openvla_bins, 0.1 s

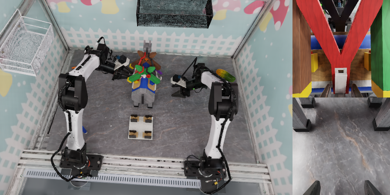R 162 -41 1060, -78 24 58, 9 -87 49, 59. L -83 -122 963, 92 28 29, -12 87 -47, 26. Camera 944, 1 -49 -87

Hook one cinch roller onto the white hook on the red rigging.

128 128 128 128 128 128 163 119 125 125 128 127 128 71
